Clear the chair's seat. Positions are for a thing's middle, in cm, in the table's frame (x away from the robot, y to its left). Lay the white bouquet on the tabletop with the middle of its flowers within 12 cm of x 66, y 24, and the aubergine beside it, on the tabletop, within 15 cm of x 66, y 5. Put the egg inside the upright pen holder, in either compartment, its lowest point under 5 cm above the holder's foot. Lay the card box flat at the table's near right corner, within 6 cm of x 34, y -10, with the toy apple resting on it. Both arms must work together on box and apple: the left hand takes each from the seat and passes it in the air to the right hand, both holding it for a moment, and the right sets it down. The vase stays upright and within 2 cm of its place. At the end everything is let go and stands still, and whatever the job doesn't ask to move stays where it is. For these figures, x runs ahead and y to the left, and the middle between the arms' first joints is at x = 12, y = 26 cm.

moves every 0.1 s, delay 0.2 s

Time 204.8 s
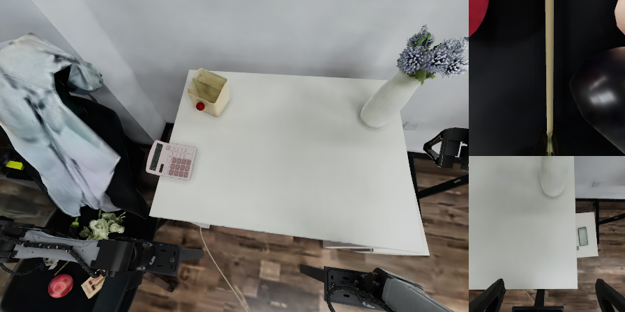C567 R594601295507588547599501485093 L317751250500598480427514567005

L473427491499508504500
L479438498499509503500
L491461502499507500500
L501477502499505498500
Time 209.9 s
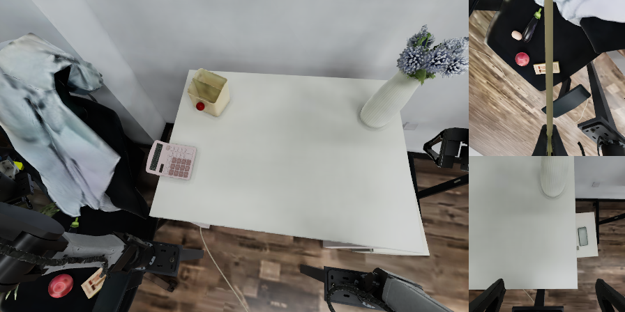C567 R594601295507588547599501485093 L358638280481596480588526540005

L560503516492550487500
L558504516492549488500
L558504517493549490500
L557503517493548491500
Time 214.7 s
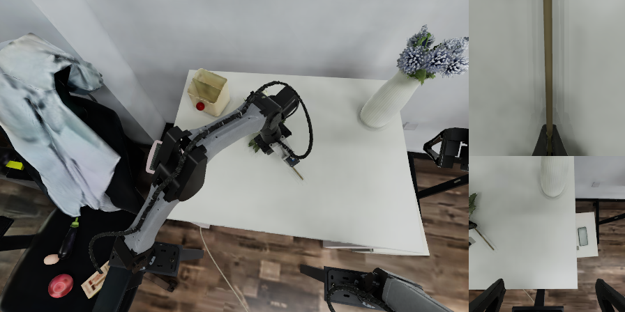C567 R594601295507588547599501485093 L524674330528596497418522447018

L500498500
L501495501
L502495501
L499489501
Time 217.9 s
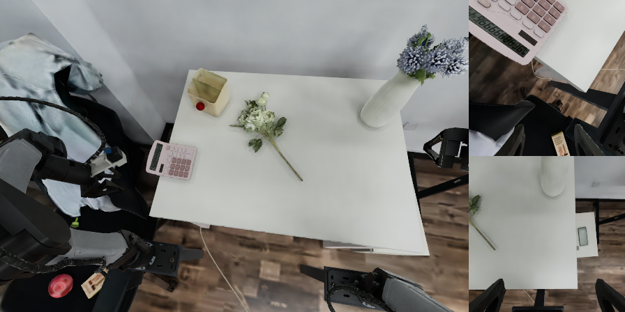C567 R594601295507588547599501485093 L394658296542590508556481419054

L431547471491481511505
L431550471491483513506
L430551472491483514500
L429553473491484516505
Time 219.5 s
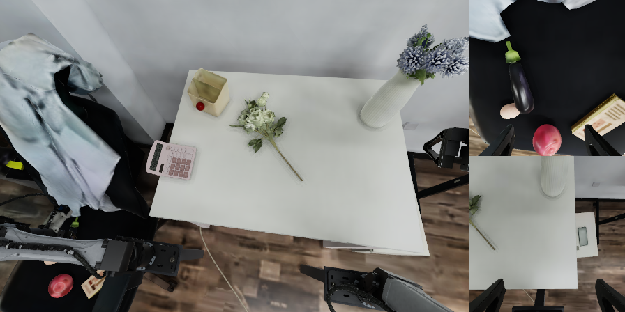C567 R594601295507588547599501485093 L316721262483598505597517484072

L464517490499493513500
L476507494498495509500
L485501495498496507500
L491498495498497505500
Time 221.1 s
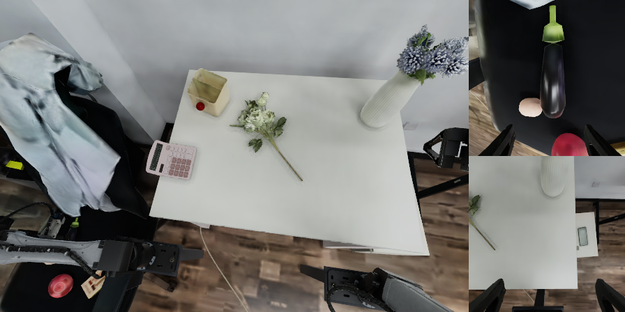C567 R594601295507588547599501485093 L303729258468595502594532492072

hold
L499503501
L499508501
L497519501501499500500
L496530502
L490538502501498500500
L486540503
L483535503500499502495
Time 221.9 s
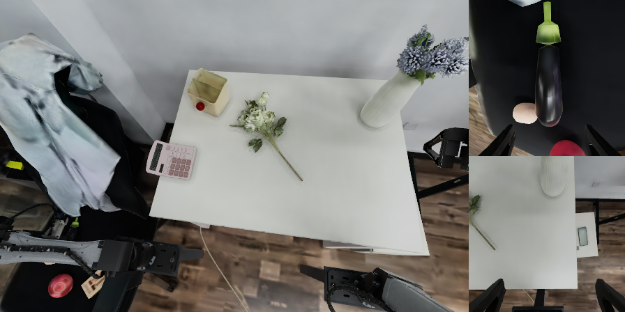C567 R594601295507588547599501485093 L304737258469595502595531493072

L483529502500500502495
L487521501500500502492
L490515501500500502492
L494508501500500501492
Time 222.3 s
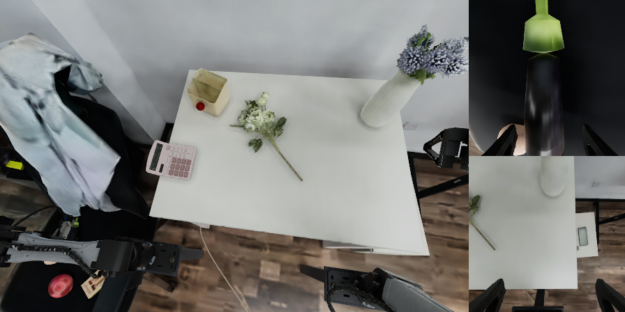C567 R594601295507588547599501485093 L299748258468595502595532494066

L495504501500500501492
L495502500500500501492
L496502501500500501492
L497502501500500501492
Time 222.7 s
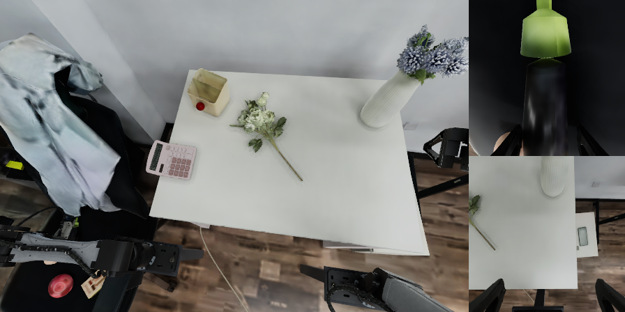C567 R594601295507588547599501485093 L299750258468595502594532494054

L497502501500500500492
L498502500500500500492
L499502500500500500492
L502502500500500499492
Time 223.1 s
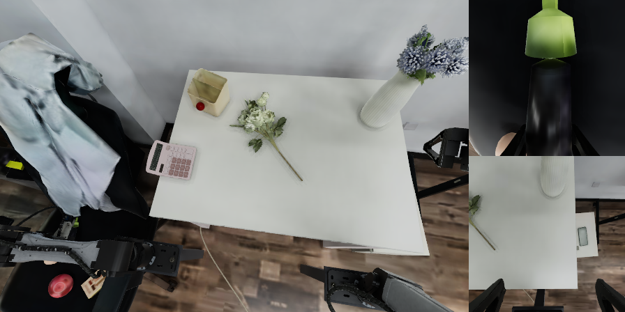C567 R594601295507588547599501485093 L297750259467594502594533494044

L503502500500500499495
L502501500500500499495
L502501500500500499506
L502501500
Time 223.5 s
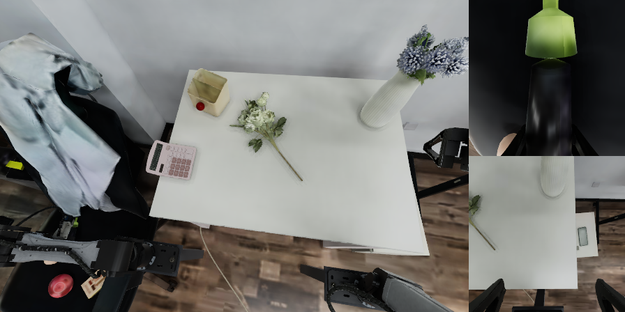C567 R594601295507588547599501485093 L297750259467594502594533494044

L502501500
L502501500
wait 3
L503494500
L504486501
L509468503
L511449505
L515427509501501498500
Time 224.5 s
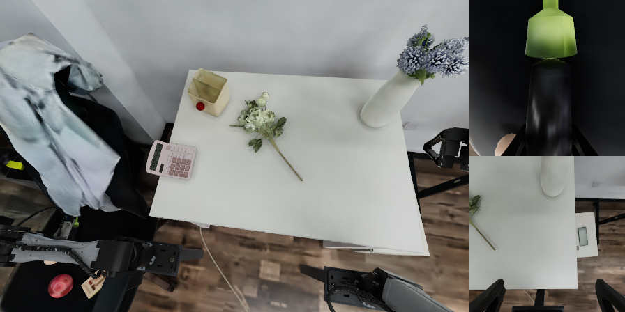C567 R594601295507588547599501485093 L300750258469595502595531494044

L510410514502502498500
L517404517504503495500
L530409518506503490500
L549421518507504484500
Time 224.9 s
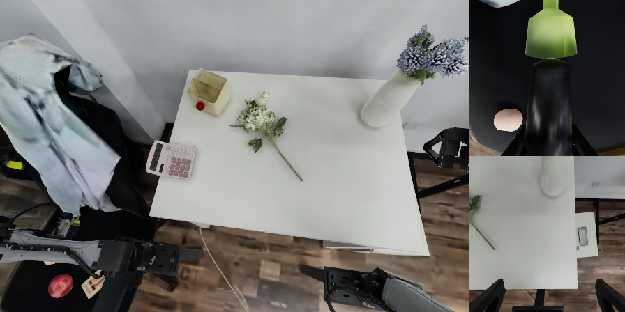C567 R594601295507588547599501485093 L309730260476597502597524494044

L564431518507504480500
L572435520507505479500
L574435522508506479500
L574435524508507480500
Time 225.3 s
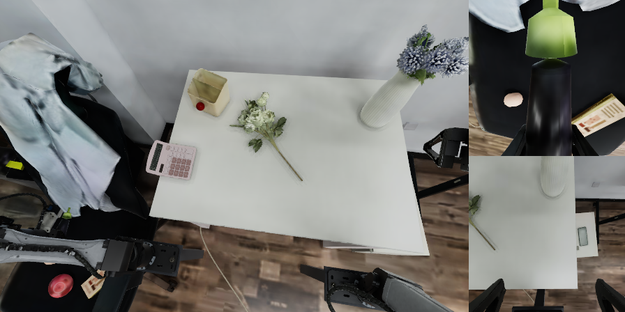C567 R594601295507588547599501485093 L323708264491599507599509491044

L575435525508507481500
L579438527507509481500
L581440528507510480500
L582442530507512481500
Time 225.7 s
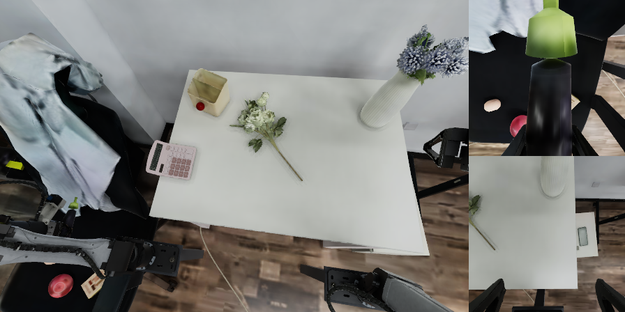C567 R594601295507588547599501485093 L342690270509599512599493485044

L584443530507513481500
L585445531506516482500
L585446532506518483500
L585450533506521485500
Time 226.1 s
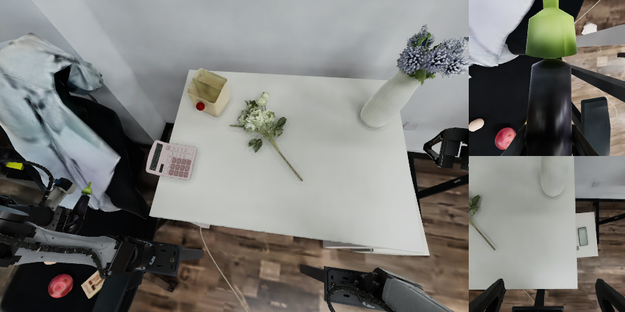C567 R594601295507588547599501485093 L364674280525596513593480469044

L585452532506524486500
L585455531506527488500
L583457530506529489500
L579459529507531492500
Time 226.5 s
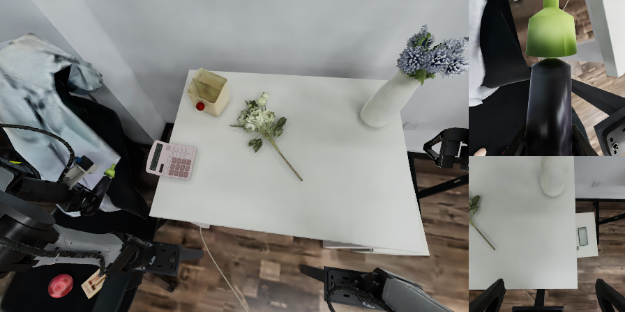C567 R594601295507588547599501485093 L387661293538592508578473443044

L575460529509532494500
L573462527511533496500
L573464526513534497500
L572467524515535498500
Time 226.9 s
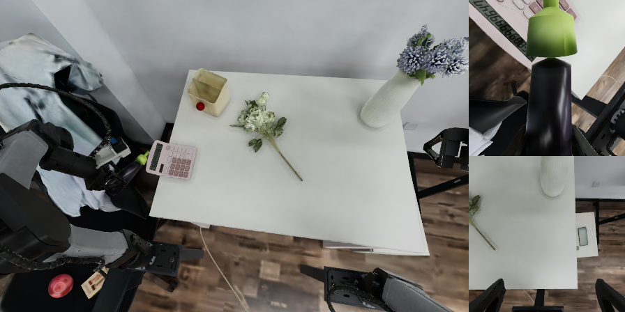C567 R594601295507588547599501485093 L411652304543590496548473417044

L571469524517536498500
L570472524519536498500
L570475526521537498500
L571479529523536498500
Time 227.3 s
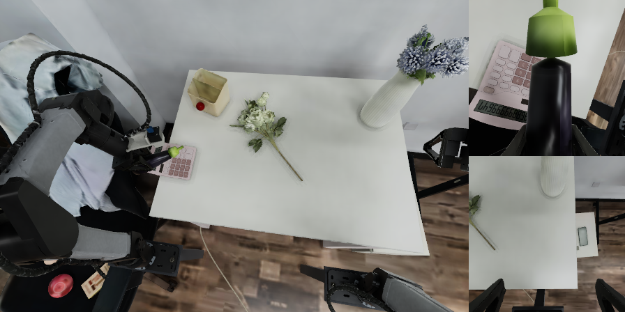C567 R594601295507588547599501485093 L434644312539592492511487401044

L572482532524536498500
L572482533526534498500
L573483535528532498500
L575484535529529497500
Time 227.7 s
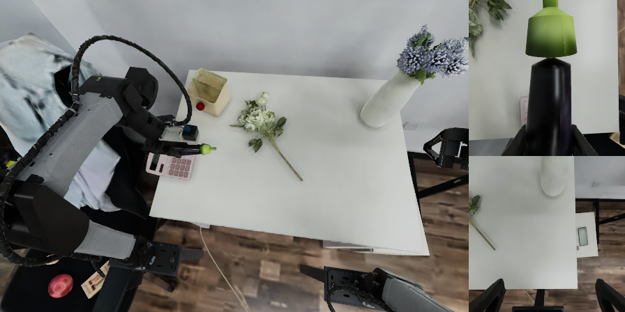C567 R594601295507588547599501485093 L458640320538593495472506404044

L577484536530527497500
L579484537530524496500
L581484538530521496500
L583487537529517495500
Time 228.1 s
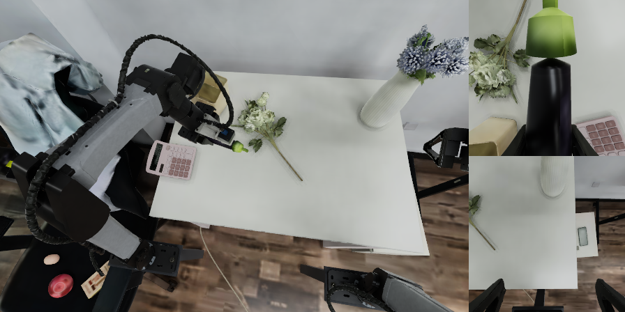C567 R594601295507588547599501485093 L482638328538592504445526421044

L584489537528514494500
L585493535527510493500
L585494535526507491500
L585498534524503490500
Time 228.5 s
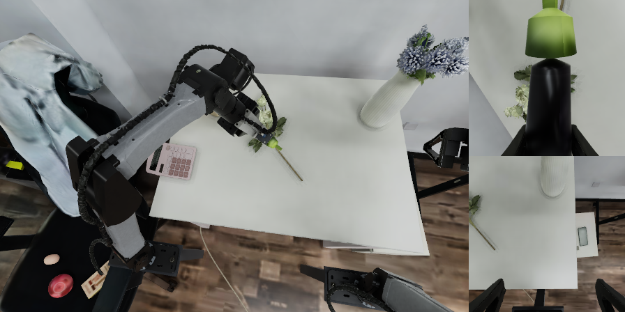C567 R594601295507588547599501485093 L512641337543588519433545441044

L586501534523499489500
L584507532521495487500
L582512530520492485500
L574515526517490484500
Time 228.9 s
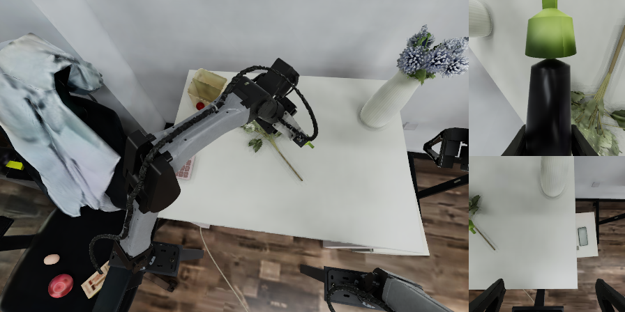C567 R594601295507588547599501485093 L534648343547583530433556451044

L569515525516489483500
L554513521514489484500
L544511517513491484500
L528508514510493486500
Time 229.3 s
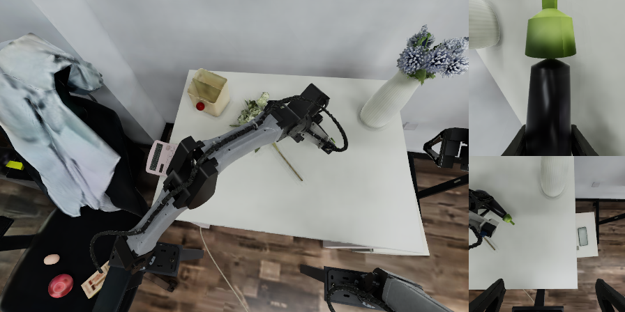C567 R594601295507588547599501485093 L554664347550576542441565452044

L520506513509495488500
L513504511507497490500
L511504509506498492500
L509502506505499493500
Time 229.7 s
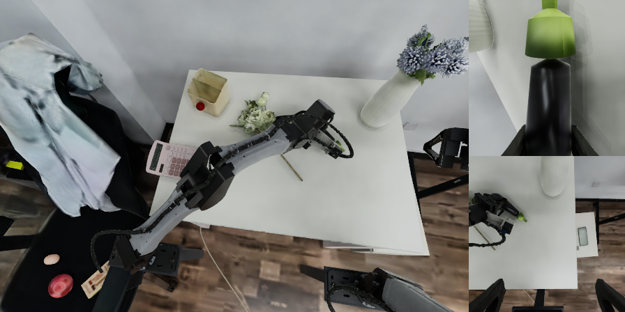C567 R594601295507588547599501485093 L559672349552571548447571453044

L507502504503500495500
L505502502502500497500
L504503501
L503503501
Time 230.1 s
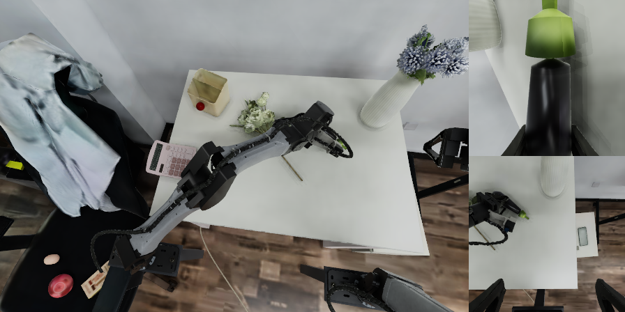C567 R594601295507588547599501485093 L560671350554567551450574455044

L504503501
L503502500
L502503499
L501503498
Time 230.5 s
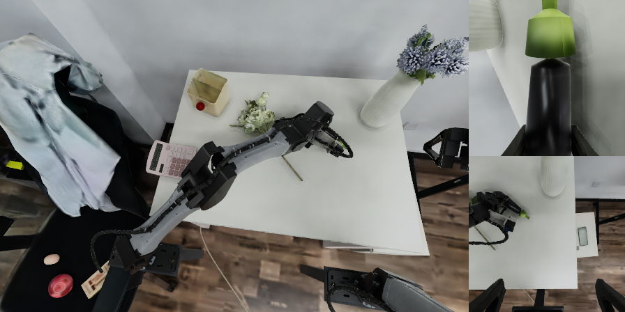C567 R594601295507588547599501485093 L561671351555566552452575456044

L500503498
L500503498
L499503498
L499503498
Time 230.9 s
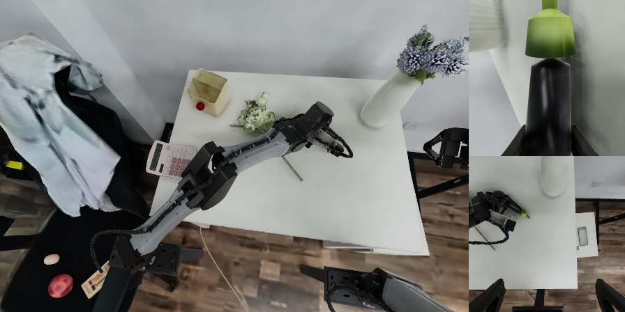C567 R594601295507588547599501485093 L561671351556565552452576456044

L499503498
L499503498
L499502498
L499503498
L499503498
L499502498
L499502498
L499503498
L499502498
L499502498
L499502498
L499502498
L499502498499500501522
L499502498499500500522
L499503498499500501514
L497508496498501503500
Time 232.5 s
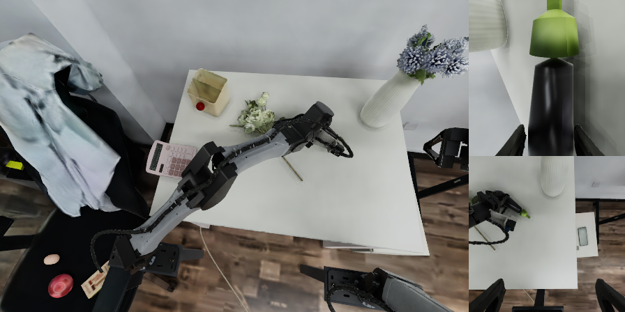C567 R594601295507588547599501485093 L562670352557562554454578457064

L496509495497501503500
L496509495497501503500
L493506492497501503500
L490502490497501503500
L482492482497501503500
L476482476497501504500
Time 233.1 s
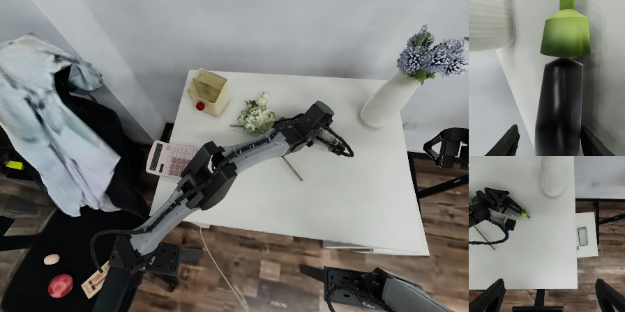C567 R594601295507588547599501485093 L562670351558562554455579458064

L463471473494500505500
L456459476491498505500
L444449480486495504500
L437438483482493503500
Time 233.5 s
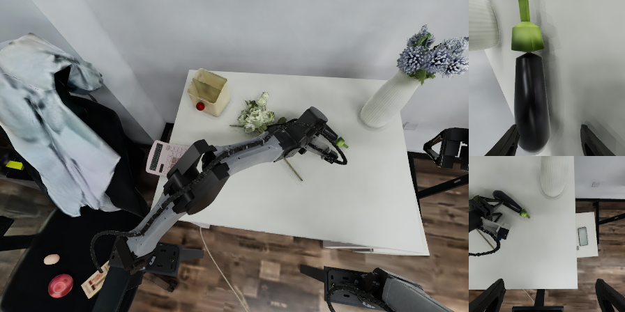C567 R594601295507588547599501485093 L550670341552572546447569451065

L431430487481490501500
L427427491482488499500
L424435488482487499500
L422446484481486500500
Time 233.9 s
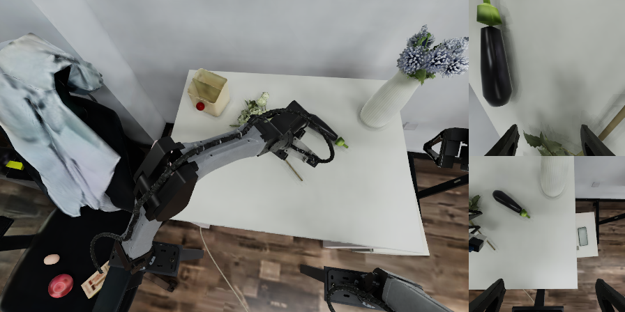C567 R594601295507588547599501485093 L529661333540586531446549432065

L421454482481485501500
L420458483482484501500
L420461484484482500500
L420463484486481499500
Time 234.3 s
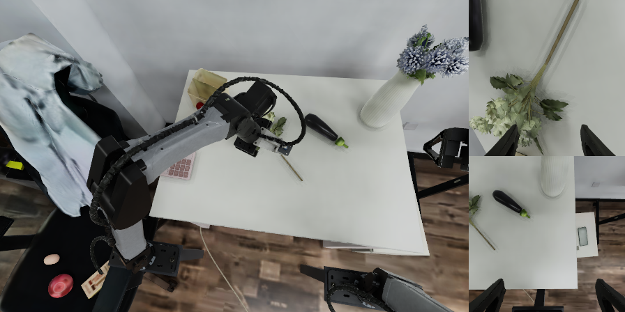C567 R594601295507588547599501485093 L499652326528595512458524412065

L420467484487480499500
L421470485488479498500
L421475485489477498500
L422480483490476498500
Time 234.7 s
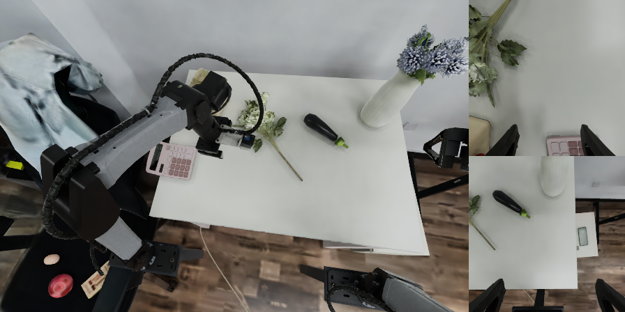C567 R594601295507588547599501485093 L474648321522597500477505403065

L424484481491475497500
L426487479492474497500
L428491477493473497500
L429494476494473497500
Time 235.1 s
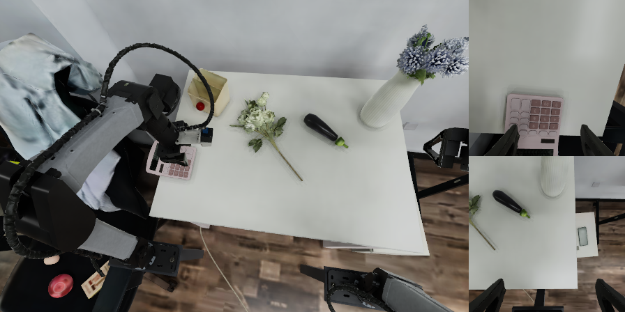C567 R594601295507588547599501485093 L447649314523597489508486401065

L432498474496472498505
L433501473497472499505
L435505471498473500500
L435508472498473502500
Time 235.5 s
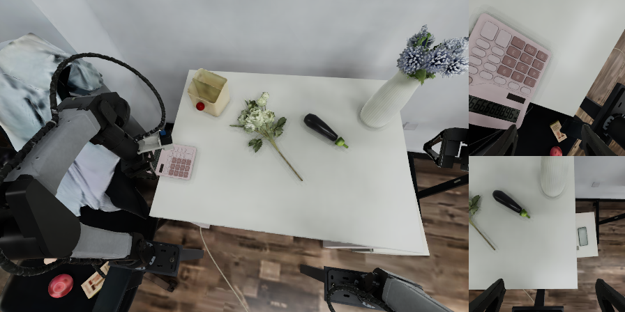C567 R594601295507588547599501485093 L424652304530594483543471414069

L433513471498475504500
L431517471497476507500
L427523471496478510500
L424528471495480512500
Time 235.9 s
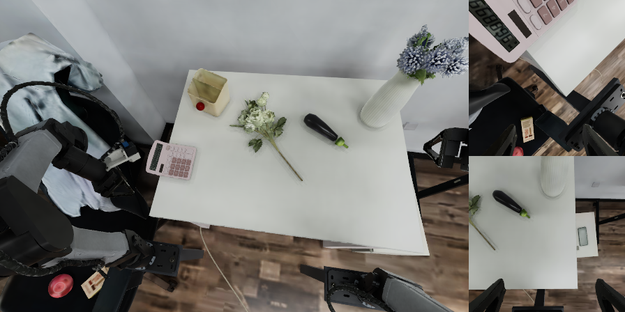C567 R594601295507588547599501485093 L404657292538592486570462439069

L421531470495483515500
L418532469495485517500
L416533469495487518505
L412533470496488520505
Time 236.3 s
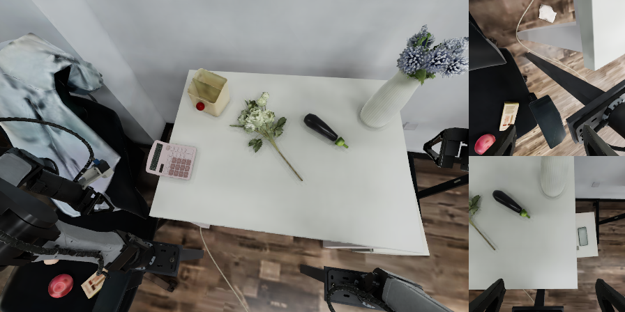C567 R594601295507588547599501485093 L383670279538591485586459469070

L407532472497489522500
L404532471497490524500
L404532471497491524500
L403533471498491525500
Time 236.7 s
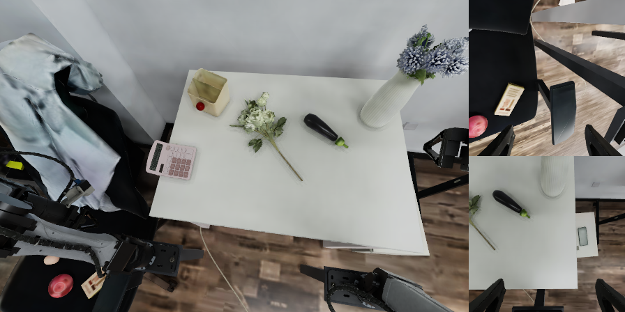C567 R594601295507588547599501485093 L365682270533593485593465485073

L402532472499492526500
L400532472500492526500
L399531472501493527500
L398531472501493528500
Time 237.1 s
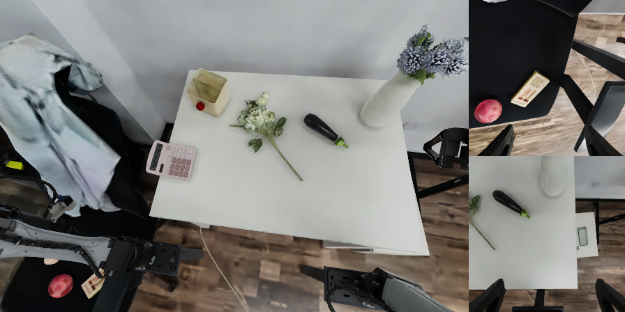C567 R594601295507588547599501485093 L343696261522597487598478500073

L400531472502493529500
L399530472502494529500
L400530473503495529500
L401529474503496529500
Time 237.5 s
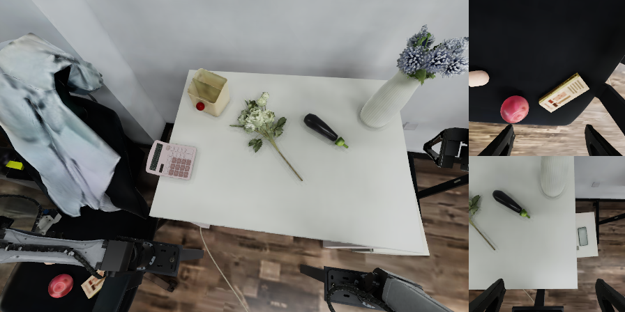C567 R594601295507588547599501485093 L321712253506599491599495510073

L413525478503497527500
L423521482503499525500
L439512487502500520500
L448506490501501517500
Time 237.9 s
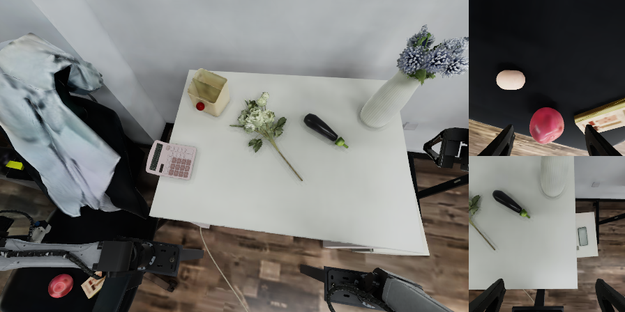C567 R594601295507588547599501485093 L303727247491599494598510517073

L457494492500502515500
L462486493499502513500
L466482492499502512500
L467481492499501512500
